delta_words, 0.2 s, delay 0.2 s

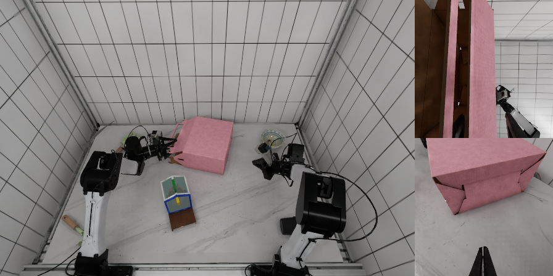R 201 791 540, -68 50 54, 61 -2 79, 0. L -163 790 647, 94 2 33, 1 -100 3, 45. Camera 898, -1 75 66, 100 1 0

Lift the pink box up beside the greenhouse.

R right 0 tipaway 0 L left 1 up 14 away 1 tipaway 2 close 1
